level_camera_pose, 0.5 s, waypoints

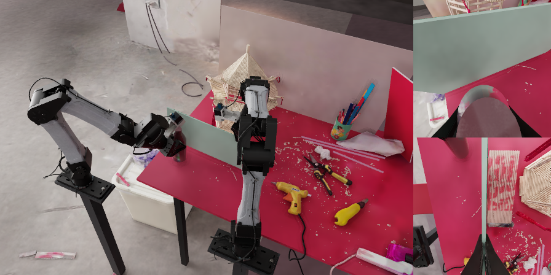R 109 898 872, -21 97 10, 49 2 87, 5. L -107 959 911, 61 62 50, 63 1 -78, 55. Camera 1062, 0 71 70, 100 0 0
R527725468479597510549502587005 L473740478561562550563501422055

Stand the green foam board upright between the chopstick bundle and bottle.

R527725468479597510549502587000 L484740478551559562577501436042
